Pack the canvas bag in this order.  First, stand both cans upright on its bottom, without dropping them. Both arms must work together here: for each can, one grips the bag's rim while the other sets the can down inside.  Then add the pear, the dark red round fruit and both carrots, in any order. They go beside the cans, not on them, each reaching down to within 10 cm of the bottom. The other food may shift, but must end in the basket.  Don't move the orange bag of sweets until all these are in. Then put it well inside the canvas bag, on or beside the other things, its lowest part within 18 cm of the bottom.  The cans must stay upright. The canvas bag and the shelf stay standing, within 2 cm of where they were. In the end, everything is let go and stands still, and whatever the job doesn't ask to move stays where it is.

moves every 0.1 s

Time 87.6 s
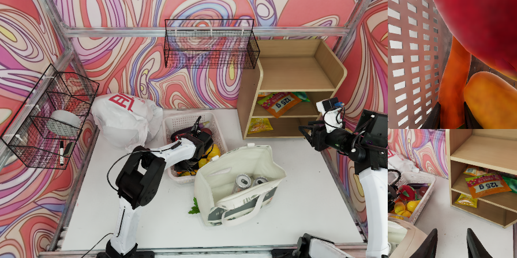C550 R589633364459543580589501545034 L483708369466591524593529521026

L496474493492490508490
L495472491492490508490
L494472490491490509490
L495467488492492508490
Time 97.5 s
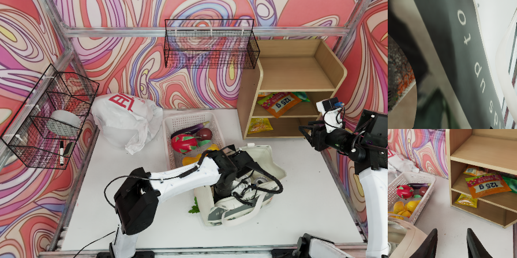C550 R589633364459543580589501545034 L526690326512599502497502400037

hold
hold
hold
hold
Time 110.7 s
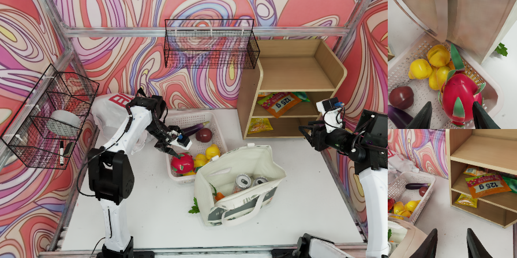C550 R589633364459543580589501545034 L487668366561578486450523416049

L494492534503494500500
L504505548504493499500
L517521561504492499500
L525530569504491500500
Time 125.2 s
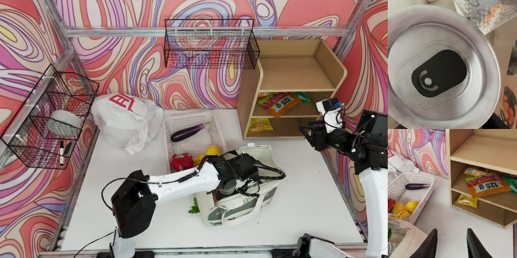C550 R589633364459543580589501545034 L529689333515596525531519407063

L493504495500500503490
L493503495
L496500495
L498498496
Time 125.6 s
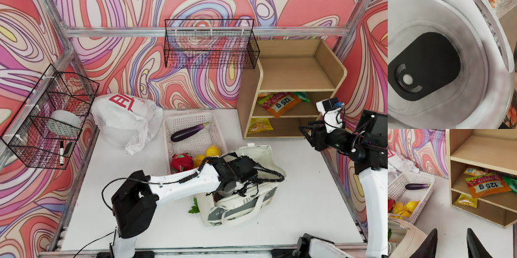C550 R589633364459543580589501545034 L527691332512596525530520407063

L498497498
L498497499
L497497499
L498497499
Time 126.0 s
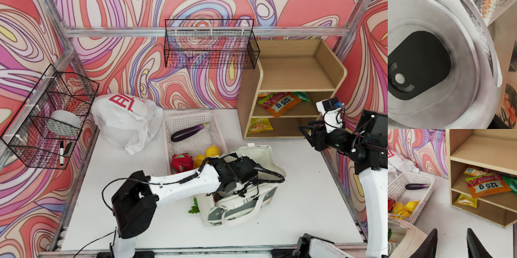C550 R589633364459543580589501545034 L527691332512596524530520407063

L498497500
L499497500
hold
hold
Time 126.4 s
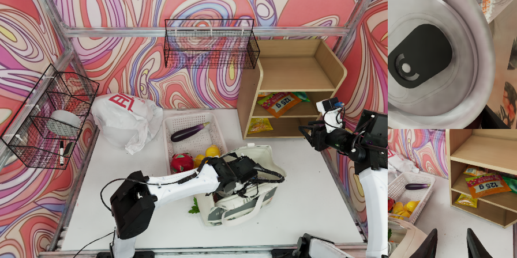C550 R589633364459543580589501545034 L527690332512596525530520407063

hold
hold
L500500501500500500514
L500500501500500500513
L500500501500500500511
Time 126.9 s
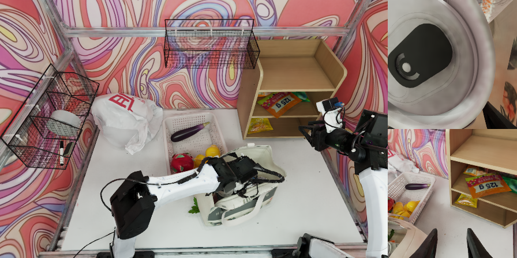C550 R589633364459543580589501545034 L527690332512596525530520407075

hold
hold
hold
hold
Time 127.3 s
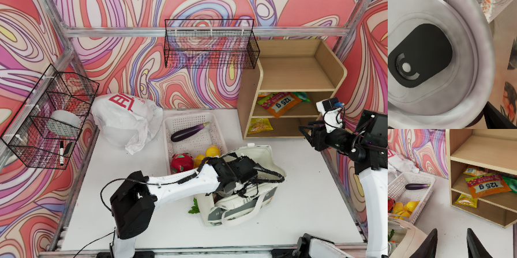C550 R589633364459543580589501545034 L527690332512596525530520407076

hold
L500492499
L500483497
L500474497
L502465498500499497500
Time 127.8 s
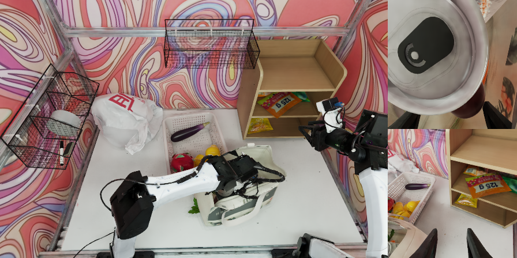C550 R589633364459543580589501545034 L526687331511596524530520407076

L502460497500498495500
L500459496499496495500
L500460494498496495500
L501461493498495495500
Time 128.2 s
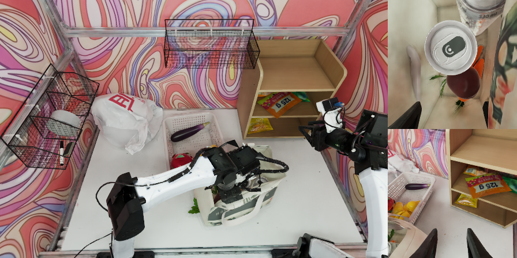C550 R589633364459543580589501545034 L526675332515596525534519408076

L500462491497495495500
L499462490497494495500
L499461490497494494495
L498461490498494493495
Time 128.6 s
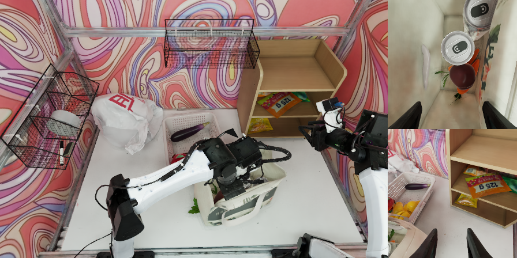C550 R589633364459543580589501545034 L526664331518595526541517410073

L495454492498492490485
L493447495498490487488
L485443512500487482483
L478443529501484479489
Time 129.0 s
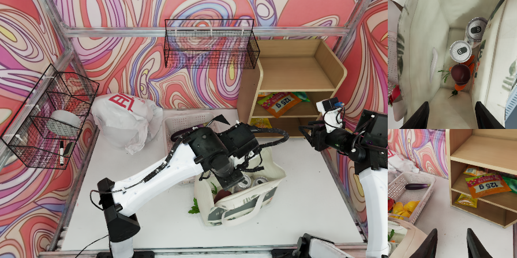C550 R589633364459543580589501545034 L523648331528592529551512415053

L470460551501483479494
L472474564502484480500
L483497569502488483500
L494515570501493486500
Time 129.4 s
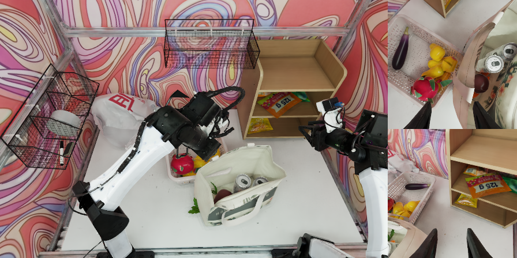C550 R589633364459543580589501545034 L509641351534586538571503430050

L505534567499498489500
L512545566497501490500
L519562561491504493506
L522570554486506494506
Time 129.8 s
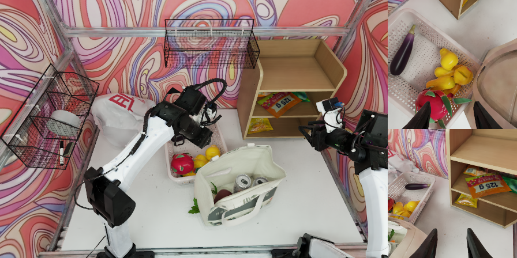C550 R589633364459543580589501545034 L506656369536587533575494435054

L523575543481508495519
L523573534477509495516
L521557524479509494516
L517548513480508495508
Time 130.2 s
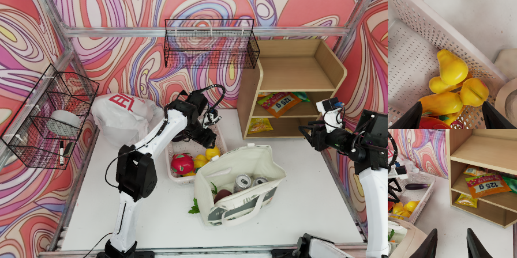C550 R589633364459543580589501545034 L510680381537592512573479435075

L511529501486507496505
L508514496491506496500
L506505494495505496500
L506502498497504496500
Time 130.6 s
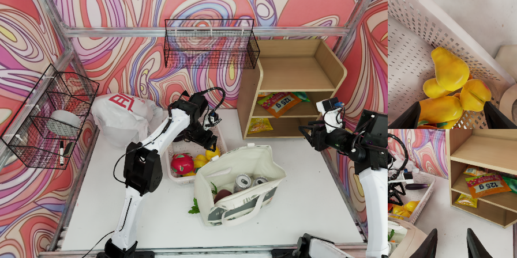C550 R589633364459543580589501545034 L511684381538592503571473435078

L506503500498503497500
L505503501498503497500
L504505501498502498500
L502508500
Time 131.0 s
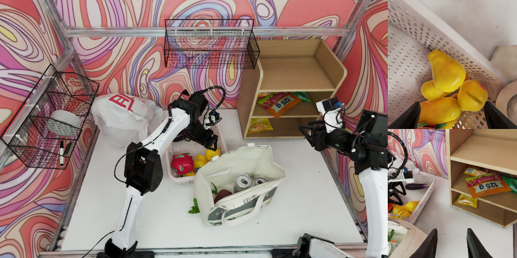C550 R589633364459543580589501545034 L512684381541591501569470434078

L501507499
L501503500
hold
hold
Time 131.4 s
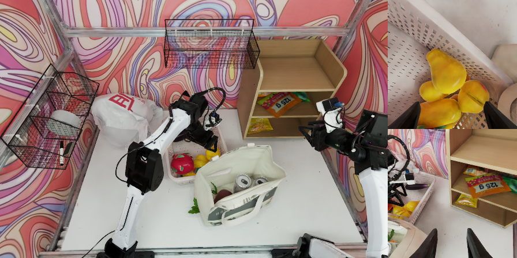C550 R589633364459543580589501545034 L512685381541591500569469434078

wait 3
L503508501501499500500
L505517502501498501500
L508524503501497501500
L508525504501496501500
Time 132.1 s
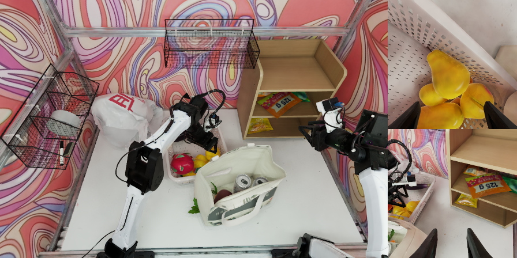C550 R589633364459543580589501545034 L513689382541591500569469435078

L509523504502496501500
L510522503502497501500
L510522502
L510521502
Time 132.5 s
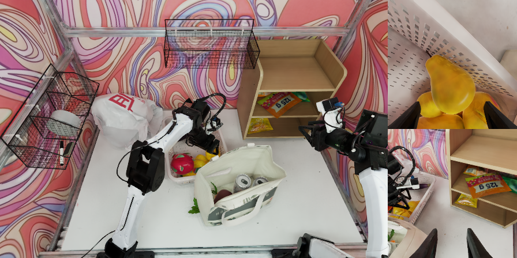C550 R589633364459543580589501545034 L515693383541591502570469436078

L509522501
L509523500
L509523500
L509523500
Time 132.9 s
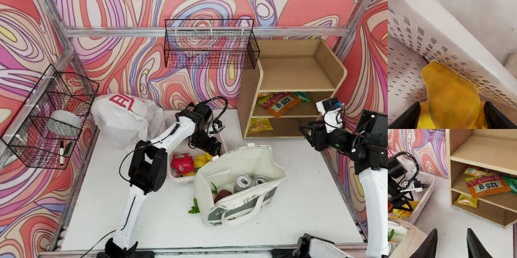C550 R589633364459543580589501545034 L517698383541591502570469436078

L506518500
L503514499
L502510499
L501508498
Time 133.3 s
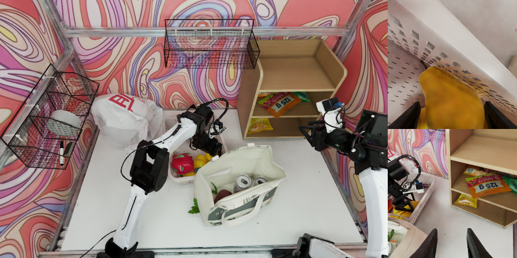C550 R589633364459543580589501545034 L518700383542591502570469436078

L501508498
L501508497
L501506497500499502463
L501503499500499501463
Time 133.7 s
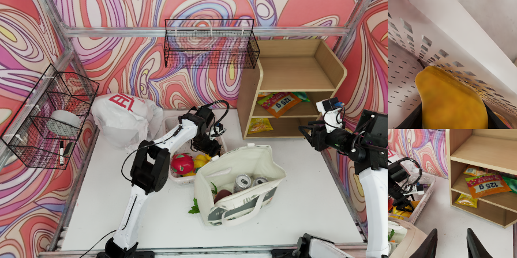C550 R589633364459543580589501545034 L518702383540592502571471436058

L501500501501500500479
L500500500500500500488
L500500500500500500488
L500500500500500500488
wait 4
L500490500500501501490
L500480500
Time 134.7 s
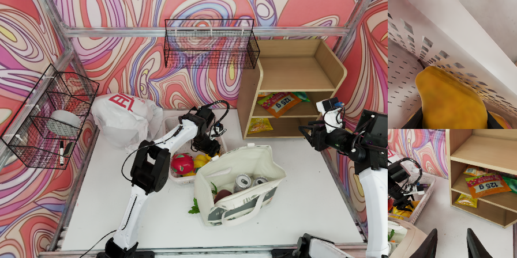C550 R589633364459543581589501545034 L518702383539592503572471437054

L499470500501501503490
L499465499501501503490
L496462495501501503490
L493463490500501503490
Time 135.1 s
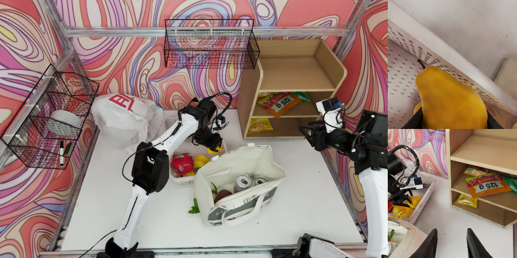C550 R589633364459543581589501545034 L519691384539592506572474436054

L489457485502501502490
L487445483505501501490
L486423477510501498490
L485401473514502496490
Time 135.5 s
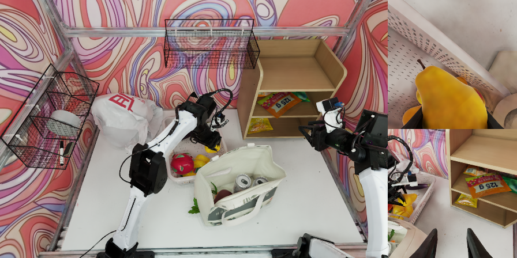C550 R589633364459543581589501545034 L517681380537593507572477435054

L484392466517502495490
L483397461517503496490
L484408453517505497490
L485415448517506498490
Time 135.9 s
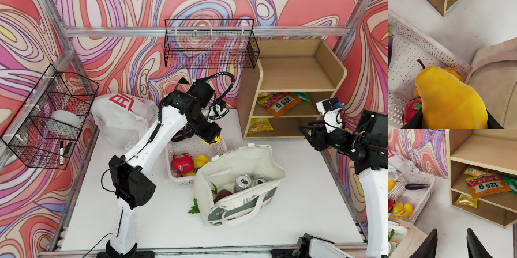C550 R589633364459543580589501545034 L514652369541589521569485429054

L490427438515509499490
L494437430514511501490
L501459424510514503490
L505477421507515505490
